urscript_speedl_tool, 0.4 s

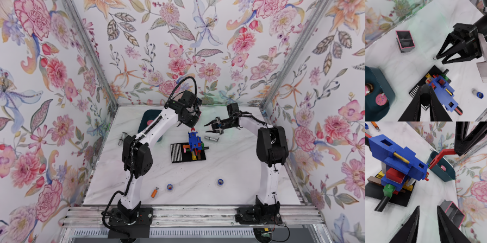R 154 753 560, -88 46 4, -24 -54 81, 32. L 59 671 544, 36 85 38, 77 -4 -64, 15. Camera 882, 1 77 63, 100 -1 0

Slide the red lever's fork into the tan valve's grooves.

speedl(in_tool([0.000, 0.000, 0.000, 0.00, 0.00, 0.00]), a=5) # right
rq_move(166) # right
speedl(in_tool([0.001, 0.002, 0.000, 0.00, 0.00, 0.00]), a=5) # left
rq_move(255) # left
